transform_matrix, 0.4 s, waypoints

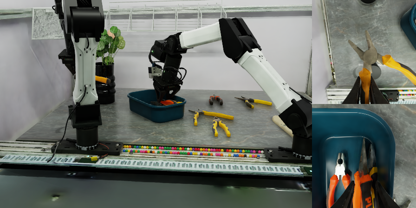R 378 108 55, 28 22 -93, 63 -78 1, 40. L 234 396 168, 24 1 -97, -1 -100 -1, 18. Camera -854 29 394, 96 8 -28, 9 -100 0
right matrix: 0.721 0.632 0.284 0.378 0.591 -0.775 0.223 0.108 0.361 0.007 -0.932 0.055; gripper: 0.040
left matrix: 0.972 -0.008 0.237 0.234 -0.011 -1.000 0.009 0.396 0.237 -0.011 -0.972 0.168; gripper: 0.018

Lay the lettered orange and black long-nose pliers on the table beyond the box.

right matrix: 0.731 0.637 0.243 0.371 0.604 -0.771 0.202 0.105 0.316 -0.001 -0.949 0.041; gripper: 0.041
left matrix: 0.971 -0.011 0.240 0.234 -0.015 -1.000 0.012 0.396 0.240 -0.015 -0.971 0.168; gripper: 0.000
